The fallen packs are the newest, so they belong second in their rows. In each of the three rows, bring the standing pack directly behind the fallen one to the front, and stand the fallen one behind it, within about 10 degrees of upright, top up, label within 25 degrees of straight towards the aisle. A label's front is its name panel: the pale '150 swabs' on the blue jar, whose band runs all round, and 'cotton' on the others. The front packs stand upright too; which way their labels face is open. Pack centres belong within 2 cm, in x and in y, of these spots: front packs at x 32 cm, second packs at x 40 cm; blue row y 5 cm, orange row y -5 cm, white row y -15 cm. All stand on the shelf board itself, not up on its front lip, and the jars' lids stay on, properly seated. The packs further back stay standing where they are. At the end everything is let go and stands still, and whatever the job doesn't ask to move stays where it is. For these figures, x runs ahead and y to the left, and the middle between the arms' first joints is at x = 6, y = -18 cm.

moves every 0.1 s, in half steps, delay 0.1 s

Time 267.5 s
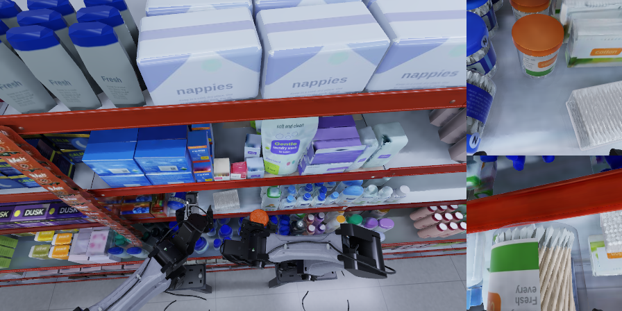C559 R518718311511567574402493520068 L465722327513555582599495488080

R524484504508494485500 L529508557512534503500
R524484504508494485500 L526502560514534503500
R524484504507496487500 L517494564518534503500
R524484504507496487500 L511486563520532501500
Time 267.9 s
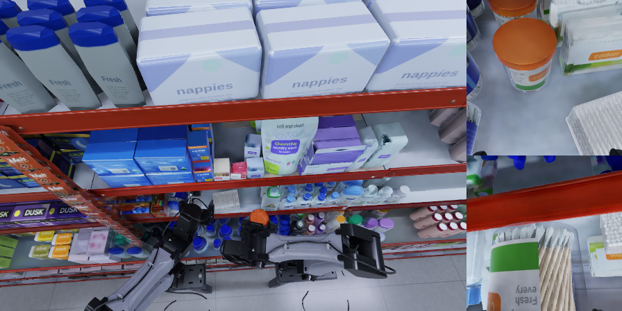C559 R518718311511567574402494519068 L465726336519555582598497479080

R524484504507496487500 L512480549519528499500
R524484504507496487500 L509482535515522500500
R524484504507496487500 L503486528512516501500
R524484504507496487500 L494498523505510503500
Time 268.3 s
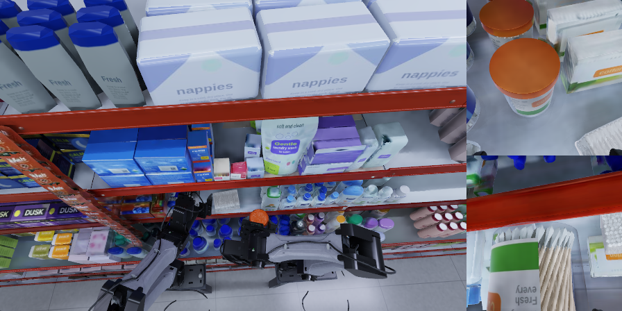C559 R518718311511567574402494519068 L464726341524551583596497473080

R524484504507496487500 L491502518503506503500
R522486504507496489500 L494502517501506502500
R518490503506498491500 L492502516
R512496501503498495500 L492504516499504504500
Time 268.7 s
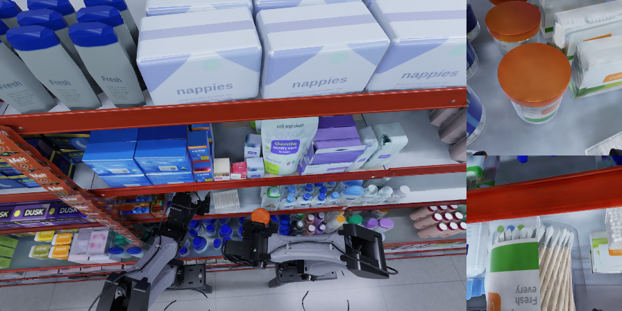C559 R520717311512564576402497518068 L462727344524551583596498473080

R508500500 L492502516
R506500500 L494498515
R506500500 L496494515
R504500499 L501490513504506501500
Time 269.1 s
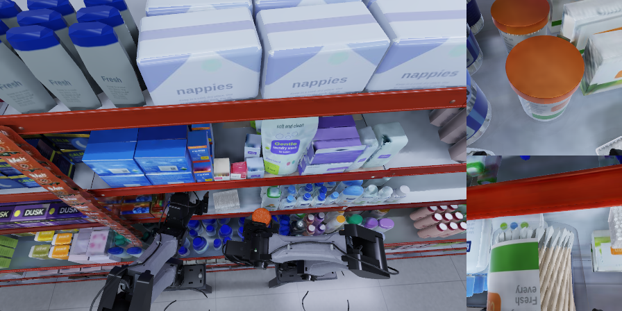C559 R520717311512564576402498518068 L460729344523552582597498474080

R504500499 L503490511504506501500
R504500499 L503490511
R504500499 L502492509
R504500499 L502494509
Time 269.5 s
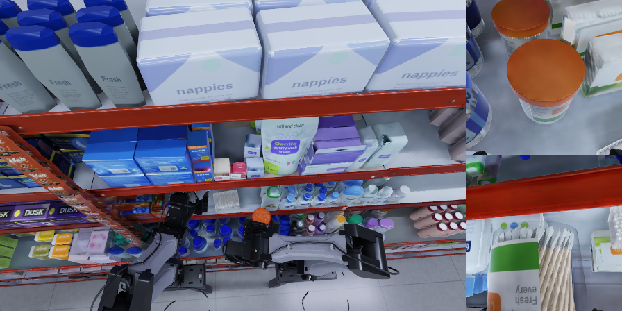C559 R521717311512564576402498517068 L460729345524551583596498474080

R504500499 L502494509
L502494509
L502494509
L502494509
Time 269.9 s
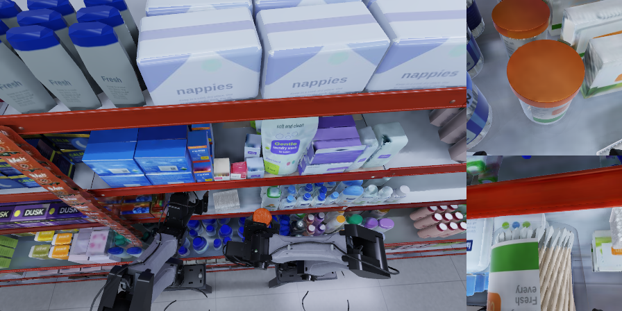C559 R521717311512563576401499517068 L460728345524551583596498474080

L502494509
L502494509
L502494509
L502494509
L502490509
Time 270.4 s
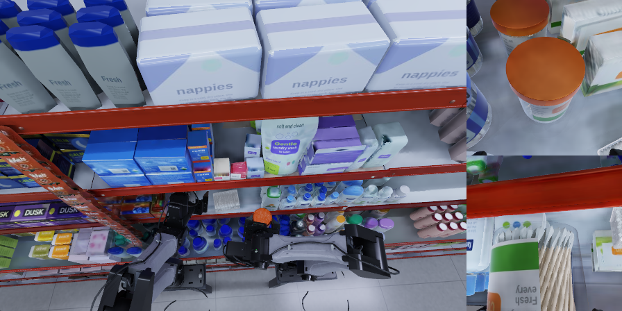C559 R521716311512563576401499517068 L460729345524552582596499472080

L502488507
L502490507
L502490507
L500490506
L500492506
L500492506
L500492506
L500492506
L500492506
L501494504
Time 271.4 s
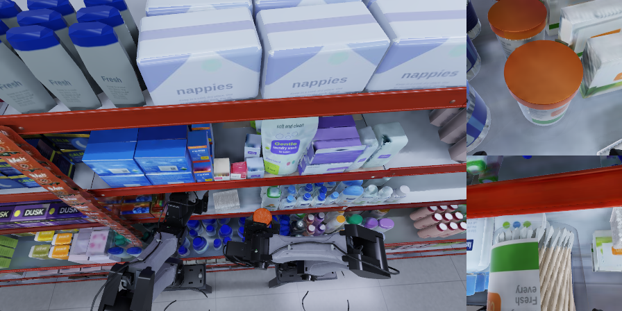C559 R521717311512563576401499517068 L460728345525551582596499471080

L500496502
hold
hold
L504494524506498500500
L509488546513498499500
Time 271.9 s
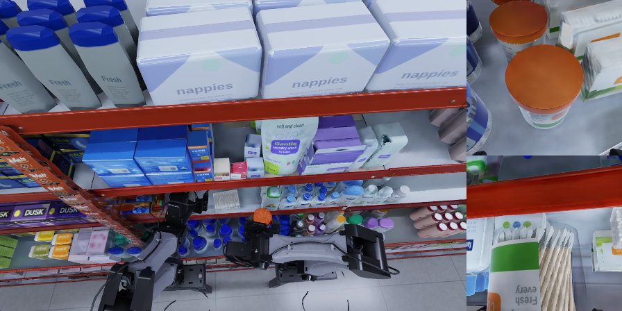C559 R521717311512563576401499517068 L460728346525551582596499471080

L514492557511498499500
L514492559511498499500
L513494553509498498500
L513500547506498500500
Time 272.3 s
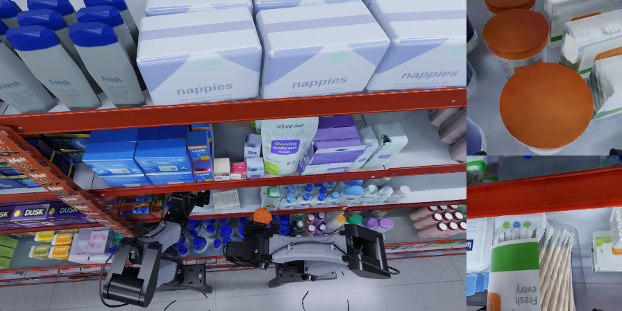C559 R521716311512563576401499517068 L462730355525550583596499471080

L511502538
L512500534502498500500
L512498532
L513500530
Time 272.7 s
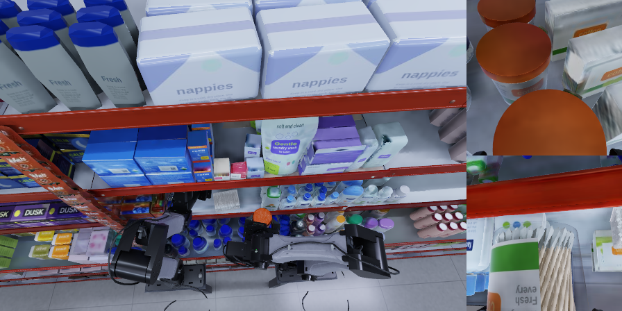C559 R521716311512563576401499517068 L463730361526549583596499471080

L508504518
L505508505
L502506499498496501495
L502506499498496500495
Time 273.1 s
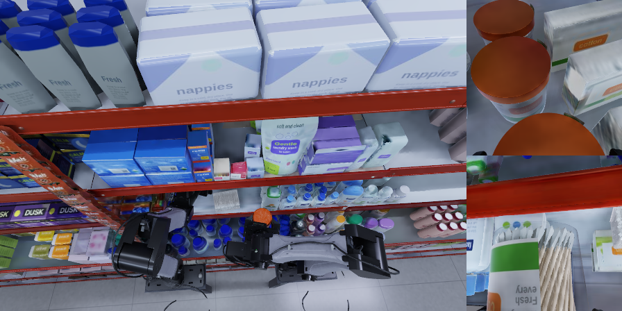C559 R521717311512563576401499517068 L464730364526548584596499470078

L502506499498496501491
L502506499498496501491
L502506499498496501491
L500508498498496501491
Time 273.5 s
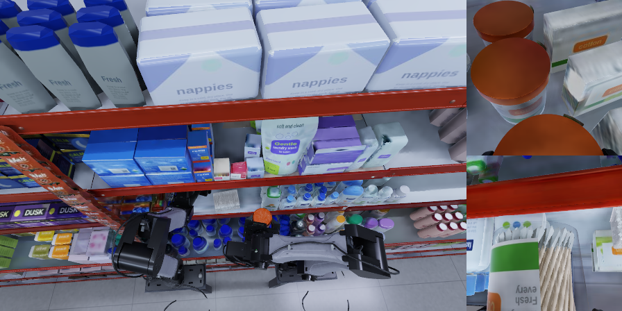C559 R521717311512563576401499517068 L464730364526548584596500470068

L500508498498496501495
L500508498498496500495
L496504476494496500495
L491500454491494502506
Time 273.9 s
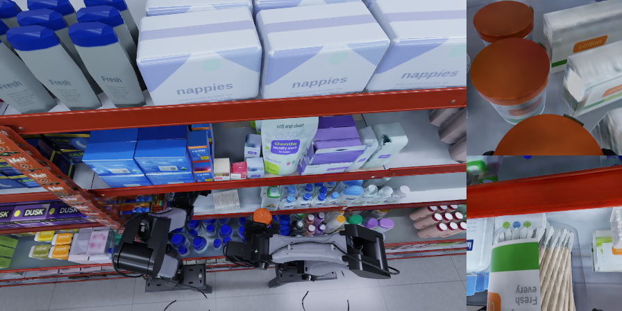C559 R521717311512563576401499517068 L465730364526548584596500471068

L489490429494494500500
L486484412498492500500
L484492401500492500500
L483502399500490500500
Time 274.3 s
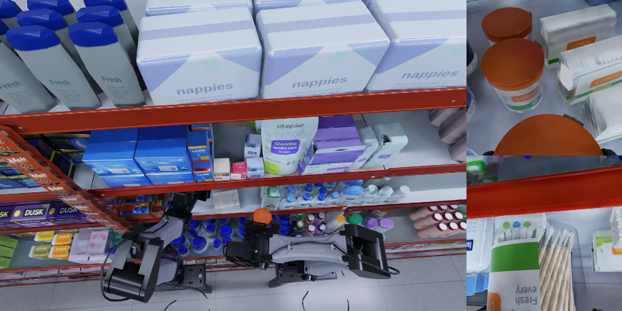C559 R521717311512563576401499517068 L464723354525545586596501471068

L480518400494486499500
L477530405490482498500
L478542418480478497500
L478554426472474497500
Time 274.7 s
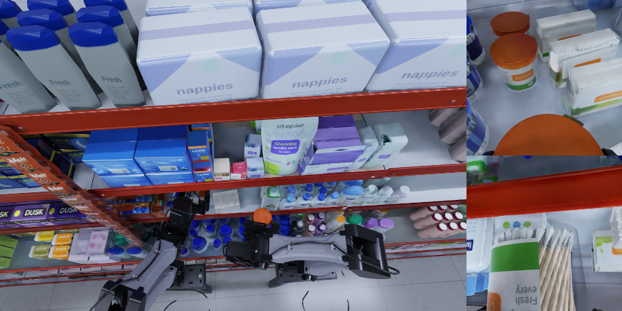C559 R521717311512563576401499517068 L464720343524541588596501473068

L478554432467470500500
L475552436467468502500
L468538438470468503500
L464518445476466504500
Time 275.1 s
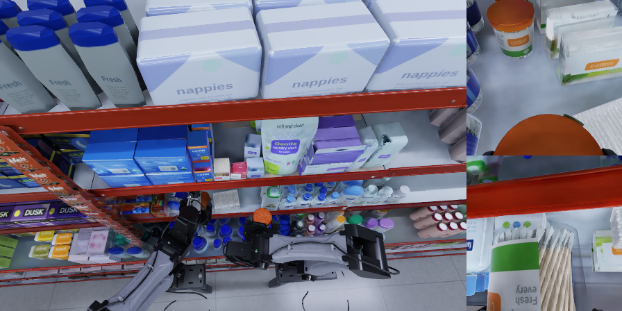C559 R521717311512563576401499517068 L465725332518552583598497480068

L460500448484466504500
L456496447488466507500
L446496445491466510500
L440492445495466513500
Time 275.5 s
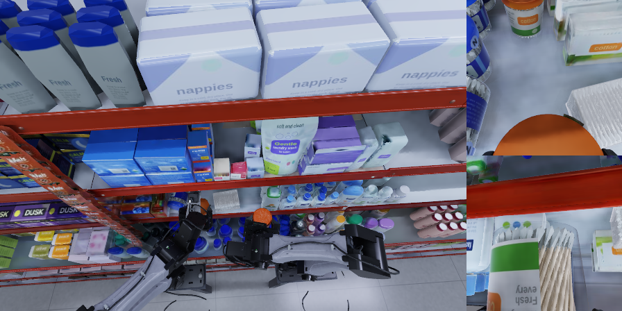C559 R521717311512563576401499517068 L464723325511556582599497489068

L433486448499468512500
L428480451503468513500
L425476456507470514500
L424474460509472513500
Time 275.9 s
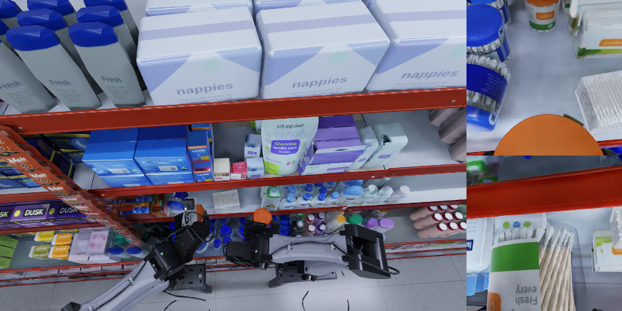C559 R521716311512563576401499517068 L461719319505555583600498495068

L418480466505468512500
L416484472502464507500
L408492479497456505500
L406496482493452504500
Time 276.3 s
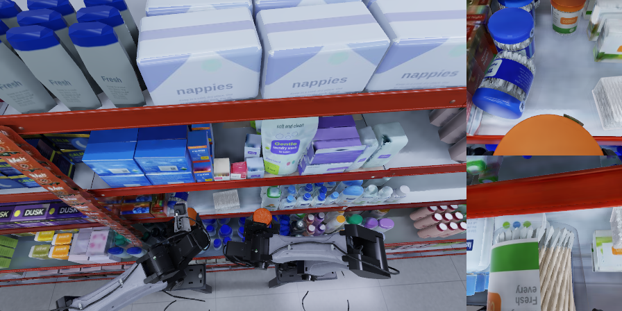C559 R521716311512563576401499517068 L454715315496555584600497507068

L400500479491446504500
L401504475487446503500
L410510466483448502500
L413514459481448501500
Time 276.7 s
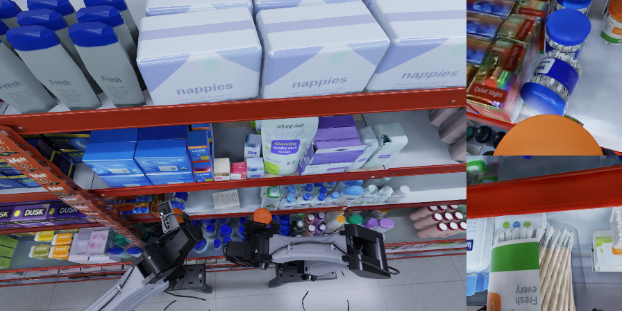C559 R521716311512563576401499517068 L440713314475558578594494535068

L423514453479452501500
L427514448480452499500
L427508446480452499500
L430502443482452499500
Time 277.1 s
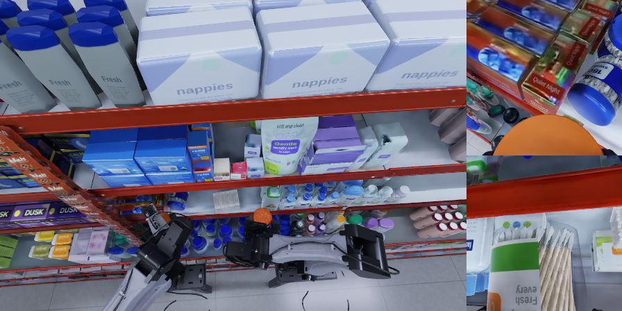C559 R521716311512563576401499517068 L430713309459563565582494558068

R471498509498502501500 L435492446485456502500
R442494516497504503500 L441484448486462505500
R420492523497504505500 L446482451488466507500
R402488528495504511500 L446476447488466507500
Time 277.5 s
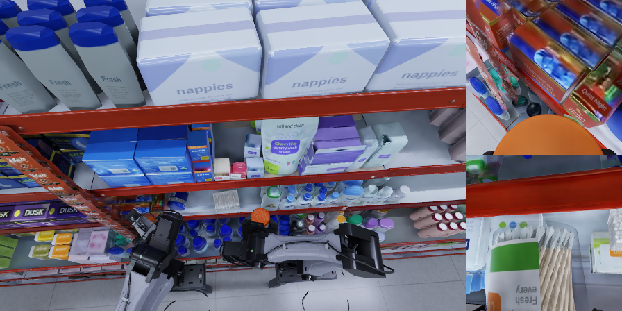C559 R516716312514563576402501518068 L422709304447565554566492575068

R397488529495504513500 L446472445485468509500
R407490526495502511500 L452472446485472509500
R405494525495500511500 L458474446483474508500
R405494525493498511500 L463476443484476506500
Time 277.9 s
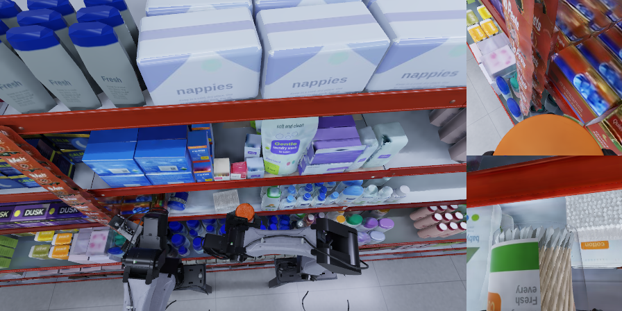C559 R503714316513564576402497519068 L414703300437564544551491586068

R407496524493498513500 L465480444484476506500
R403496525493498513500 L469482451485480502500
R401500524493496513500 L475486461487484501500
R405502525493496511500 L479488470490488499500
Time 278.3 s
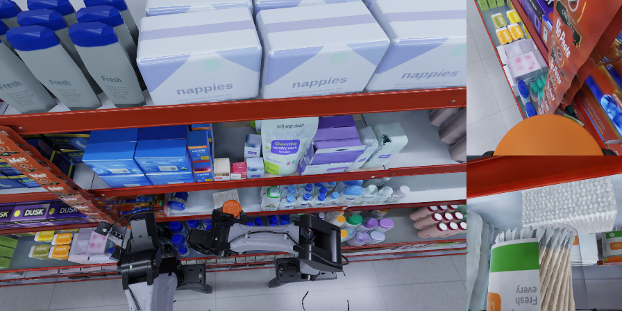C559 R491713319511564576402494518068 L408698293430564532536493593068

R404506527494496509500 L481494487494496499500
R401510530494496507500 L478498496495498497500
R410512530494496507500 L481502503497502495500
R414524536495498503500 L479502509497506497500
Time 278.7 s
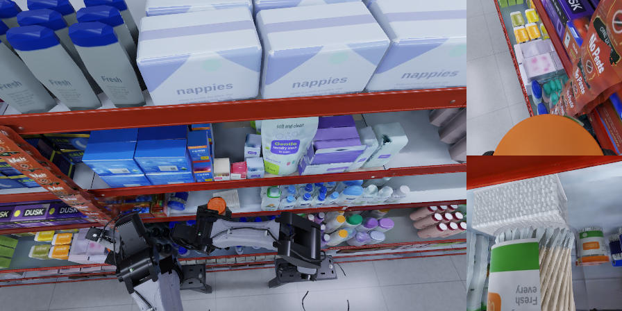C559 R480713321509564576402493517068 L405697290429565527530493595068

R417534543494498499500 L475502510499508498500
R426534541495500497500 L477502509498506500500
R440548549493502494500 L472502505500508502500
R452558552494504490500 L468502502499508504500
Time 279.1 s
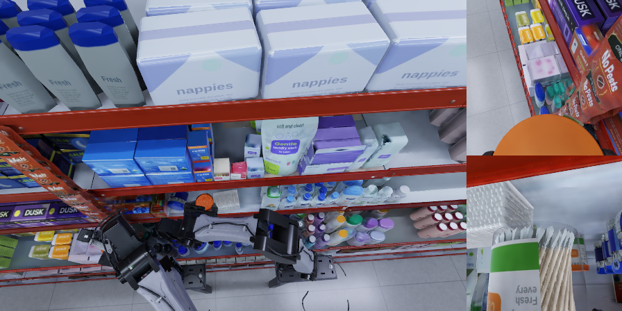C559 R468717327510564576402496517068 L401696290429566526528492596068

R458558551494504490500 L468502498499506504500
R472546538494502492500 L464504497498508508500
R484524523495500497500 L460504494496510507500
R486508515 L465506493496508507500
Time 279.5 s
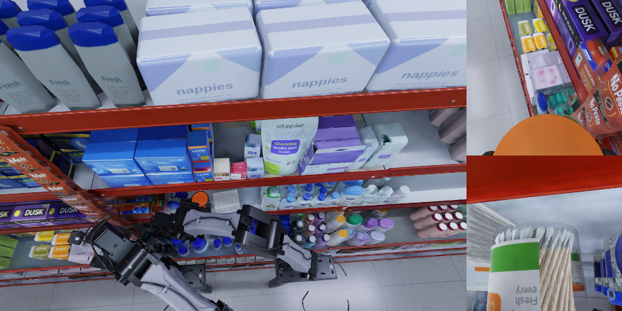C559 R465724331515565575402501520068 L395694287426563525526492596068

R486506513 L473506493496508507500
R489508512 L481512495497506505500
R489508512 L485514488497502503500
R489508512 L487514486498500501500
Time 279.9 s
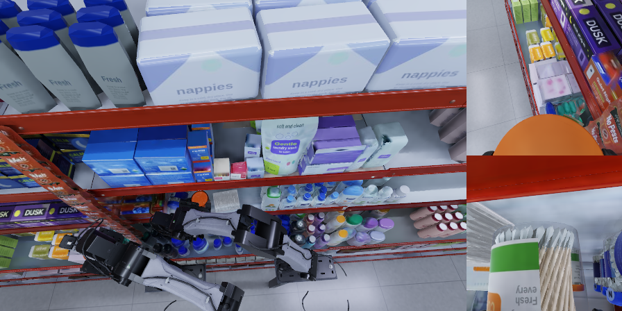C559 R464724331515565575402501519068 L390693284423560522524495597068

R489508512 L488514489498500500500
R489508512 L490516491496500499500
R489508512 L490518491496500499500
R491510510 L490518489498498500500
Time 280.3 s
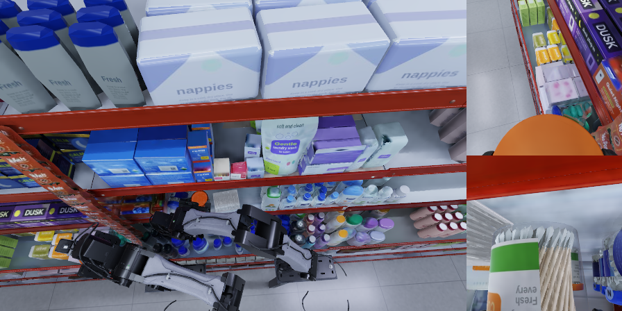C559 R464723332515565575402500519068 L389693281422560520522496597068

R494512507 L492518492
R495512503 L495518497
R494508500 L498518501
R494506500 L500518502
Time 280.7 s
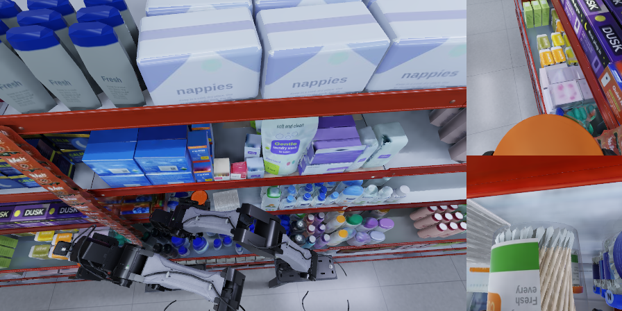C559 R464724333515565574402501519068 L388693280421559518521497598068

R494506500 L500518502
R494506500 L500518502
R496504501 L500518502
R496504501 L500518502
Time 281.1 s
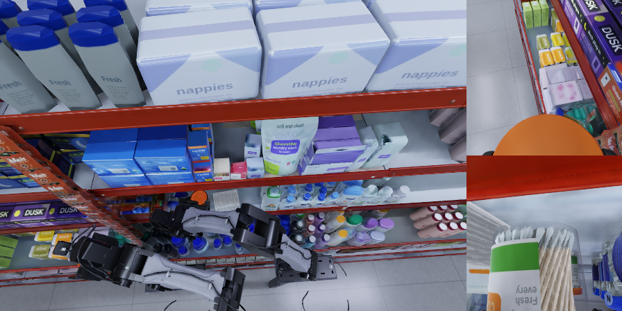C559 R464725333515566574402502519068 L388693280421559519521497598068

R495500503 L500518502
R495500503 L500518502
R495500503 L500518502
L500518502
L500514502
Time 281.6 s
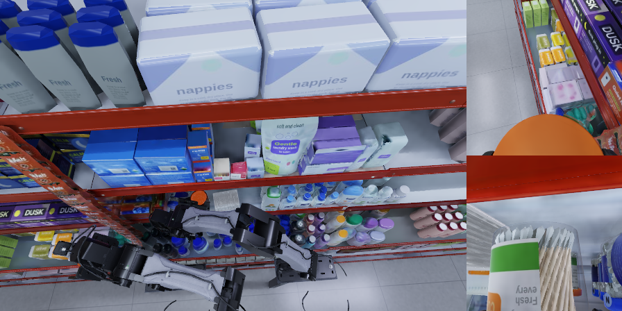C559 R463725333515566574402501519068 L387694280422560519521497598068

L500508502
hold
hold
hold
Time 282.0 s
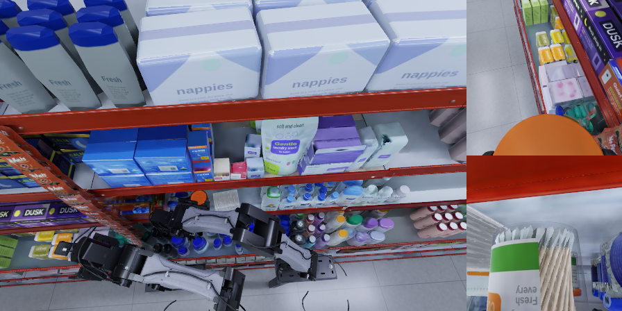C559 R463725333515566574402501519068 L387695280422560519521497598068

hold
hold
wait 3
R498510510500502506500
R491520518501504513500
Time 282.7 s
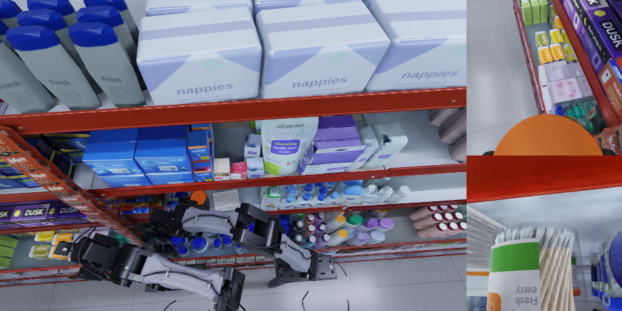C559 R463725333515566574402500519068 L387695280422560519521497598068

R499530518499504510500
R510538511500504502500
R515536500499502496516
R512528493497500495516
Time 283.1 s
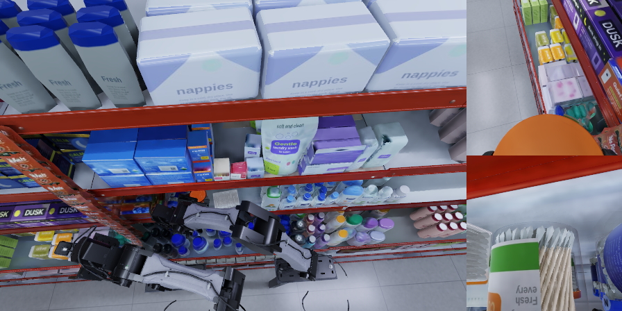C559 R462727336513566574403495522074 L387695280422560519521497598068

R512518493499500496510
R512516493
R515516491
R515516491
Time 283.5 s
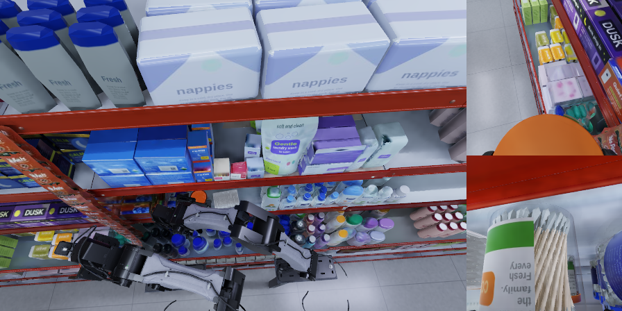C559 R461728337513566574403494522083 L387695280422560519521497598068

R520500472498502491500
R527484451497504487500
R514466438496502491500
R495450431499498498500
R495458445505524528500
R509474463509552554500
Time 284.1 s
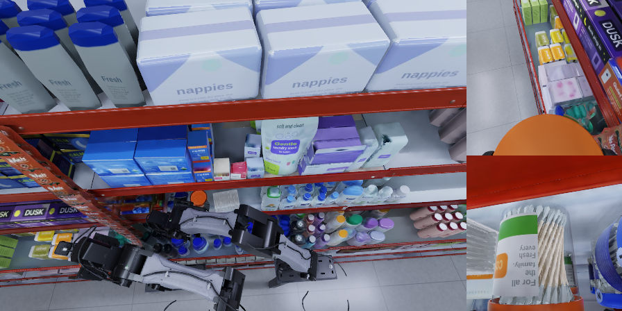C559 R460724331512567573403494522083 L387695280422560519521497598068

R521484481512576575500
R520486487514588588500
R518484488517592595500
R515484489518596600500
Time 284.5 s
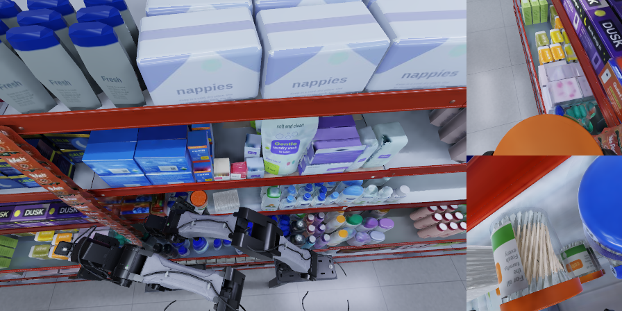C559 R459724328513567573422461550083 L387695280422560519521497598068

R515486489517596601500
R513486491517596601500
R513486491517596601500
R513486489517598603500
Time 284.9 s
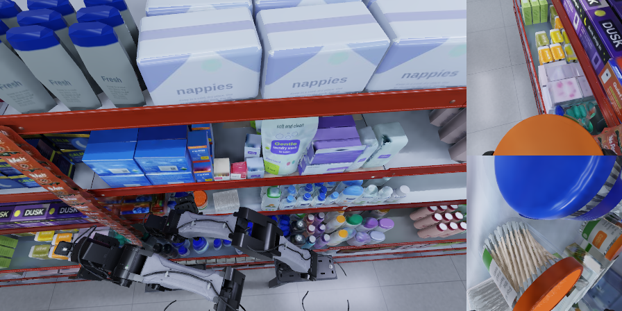C559 R459724328513568572485429569083 L387695280422560519521497598068

R508484494510572591500
R504480499504546580500
R500478502500524572500
R490466508500514574500
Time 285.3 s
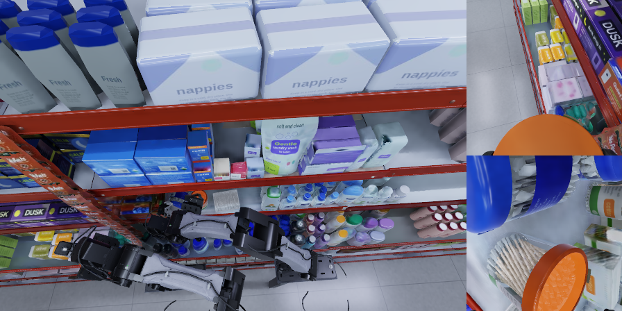C559 R461726327510570571527429565083 L387695280422560519521497598068

R482460512499510576500
R479464509500506574500
R483470504499502570500
R485474502497500567500
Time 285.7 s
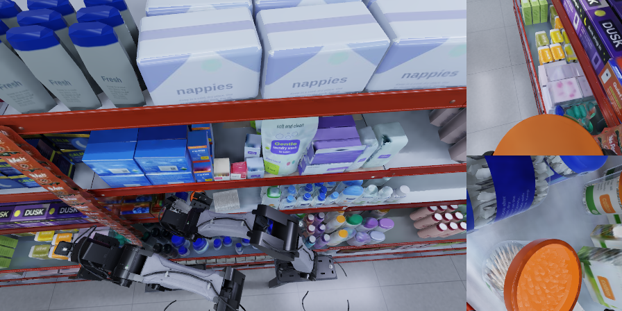C559 R462724329493571570548441565083 L387695280422560519521497598068

R485472500498498565500
R484470500498496565500
R485468496498496565500
R485466494498494564500
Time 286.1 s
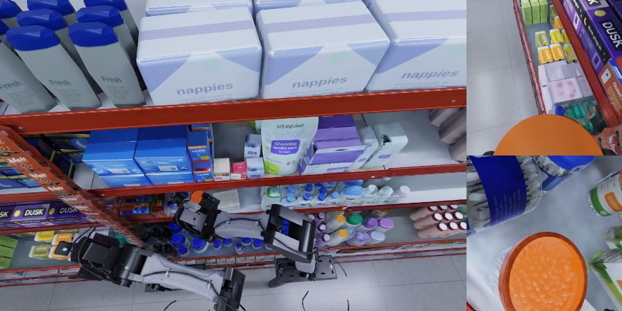C559 R464725329477569568559455567083 L387695280422560519521497598068

R485462492498492564500
R487460493498492565500
R490456491498492565500
R490454489500492566500
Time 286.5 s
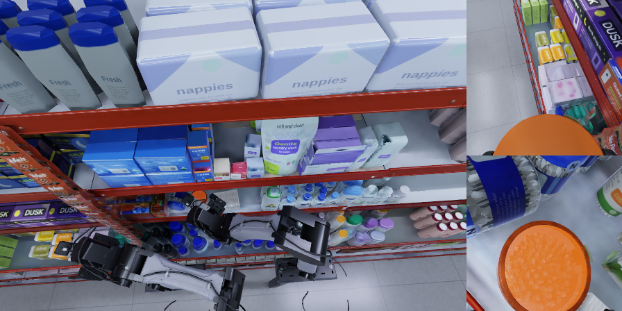C559 R467727328461565565565469569083 L387695280422560519521497598068

R491450485499490568500
R494446484499490568500
R498440483499488568500
R499432481501488568500
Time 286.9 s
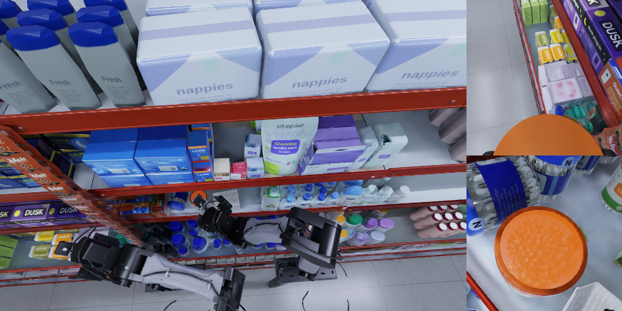C559 R470727327447557563567484572083 L387695280422560519521497598068

R500438484502490558500
R498444485500492548500
R497450489501494537500
R501456490500496533500
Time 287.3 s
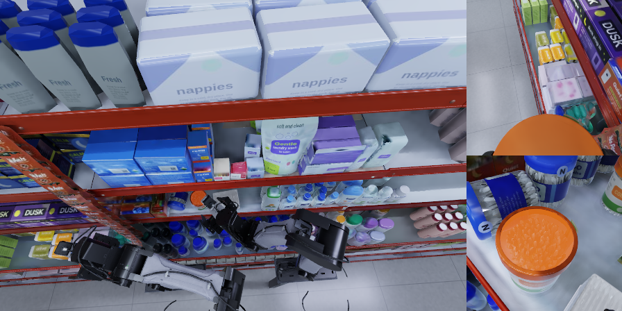C559 R472726325438549561567494574083 L387695280422560519521497598068

R505464489501498529500
R509468488500498525500
R509468488500498525500
R504464491500498525500
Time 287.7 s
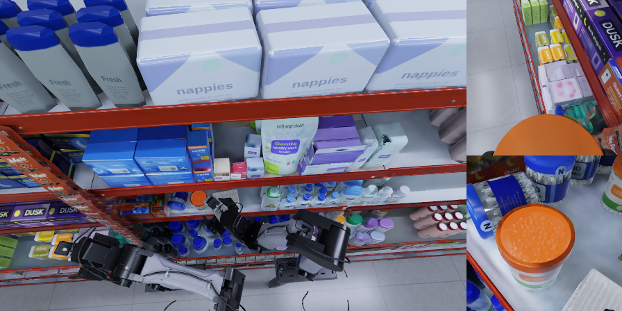C559 R474726325437548561567496574083 L387695280422560519521497598068

R500464492500498523500
R496462493500498523500
R496464493501498521500
R498464493501498521500
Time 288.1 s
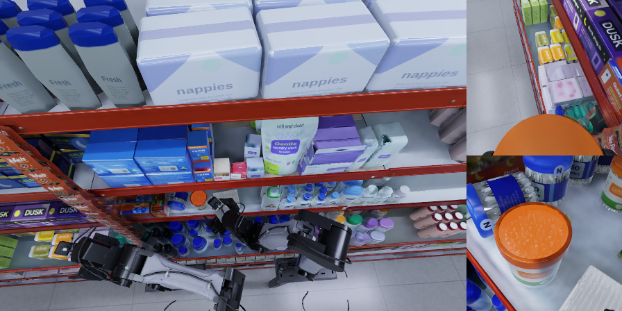C559 R475726325436547560567497574083 L387695280422560519521497598068

R498466493501498521500
R498466493501498519500
R498466493501498519500
R498466491501498519500
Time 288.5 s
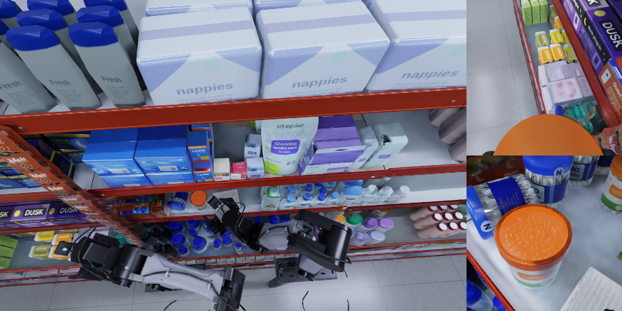C559 R475726325436547560567498574083 L387695280422560519521497598068

R498466491501498519500
R498466491501498519500
R498468491501498519500
R498466491501498519500
R495470495502498517500
R495474495500498515500
R495478495500498515500
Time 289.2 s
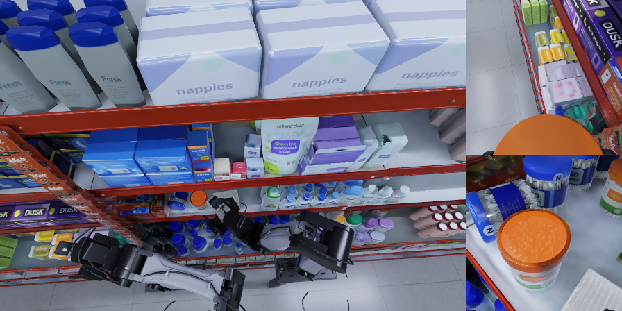C559 R475724324434545561567499574083 L387695280422560519521497598068

R497480495501498513500
R497478495501498513500
R498480493499498512500
R498482493499498512500
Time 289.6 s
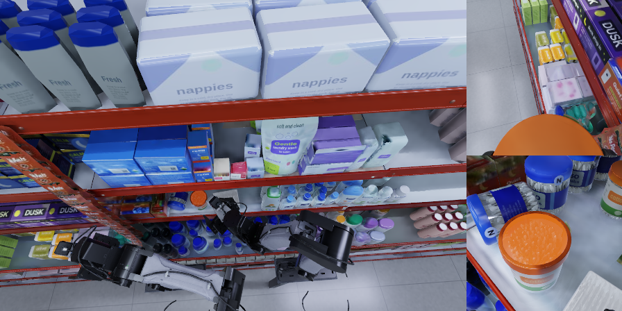C559 R475724324434545560567500574083 L387695280422560519521497598068

R498482493499498512500
R499482496499498510500
R499482496501498511500
R499480496501498511500
R499482496501500511500
R499482496501500511500
R482486506501500513500
R465490516500500515500
R452502525501500513500
R445504531501502513500
